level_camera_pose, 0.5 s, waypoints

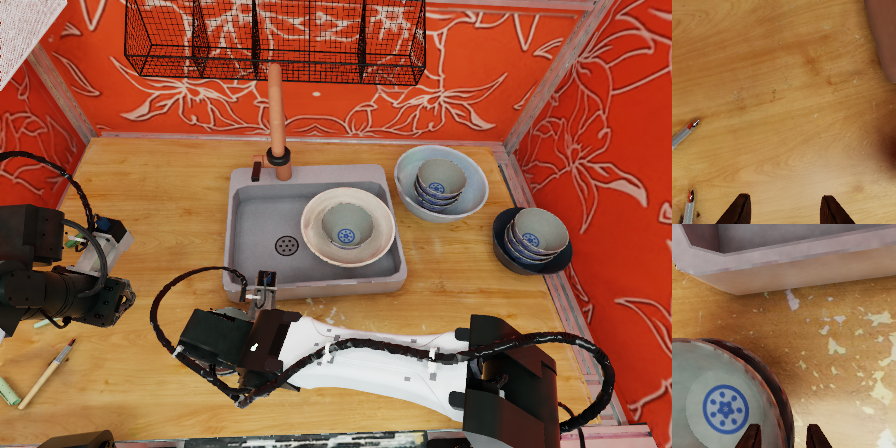R -95 640 188, -17 89 42, 98 18 2, 26. L -315 572 229, 8 93 37, 98 0 -21, 39. Camera 717, 5 83 56, 100 -7 0
R476660297483589542598518502026 L421643307508593537598500479039

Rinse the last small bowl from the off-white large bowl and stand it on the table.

R478651297483589541598518502026 L421643307508593537598500479038
